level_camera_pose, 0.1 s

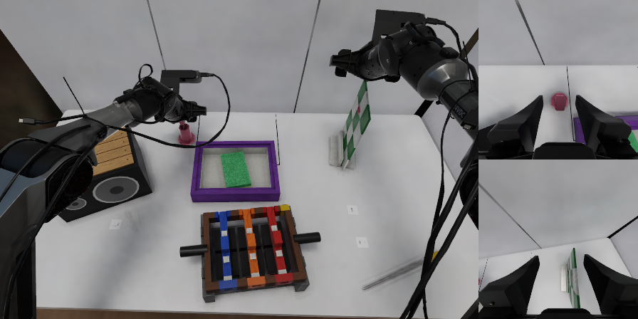R 279 374 548, 12 67 74, 98 2 -17, 81. L -167 534 567, 2 80 60, 100 1 -3, 59. Camera 637, 0 79 61, 100 0 0
R570594387512567574598502483081 L458633392502580560600501497059

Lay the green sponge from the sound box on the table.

R562591390507566575599505485088 L458629388502580560600501497060
